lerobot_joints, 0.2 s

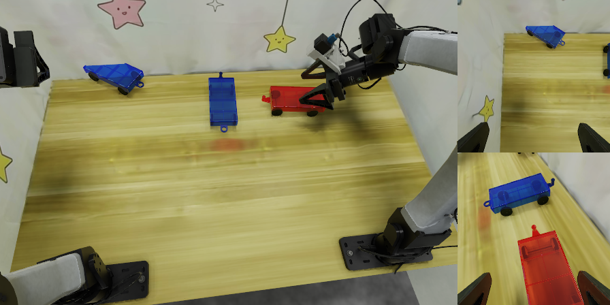R joints -2 109 74 -40 -51 -62, 393 -191 101, 19 77 -61, 94 -33 -13, 92. L joints 12 76 99 -83 7 10, 274 348 315, 50 -2 -86, 0 -100 2, 92. Camera -38 87 631, 44 -11 -89, -12 -99 6
{"right_j1.pos": -1.7, "right_j2.pos": 109.3, "right_j3.pos": 74.2, "right_j4.pos": -39.8, "right_j5.pos": -51.2, "right_j6.pos": -61.6, "right_grip.pos": 100, "left_j1.pos": 12.2, "left_j2.pos": 76.0, "left_j3.pos": 98.8, "left_j4.pos": -83.5, "left_j5.pos": 7.2, "left_j6.pos": 10.4, "left_grip.pos": 100}

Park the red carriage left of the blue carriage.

{"right_j1.pos": -4.5, "right_j2.pos": 115.7, "right_j3.pos": 84.8, "right_j4.pos": -54.0, "right_j5.pos": -57.2, "right_j6.pos": -82.9, "right_grip.pos": 100, "left_j1.pos": 12.2, "left_j2.pos": 76.0, "left_j3.pos": 98.8, "left_j4.pos": -83.5, "left_j5.pos": 7.2, "left_j6.pos": 10.4, "left_grip.pos": 100}
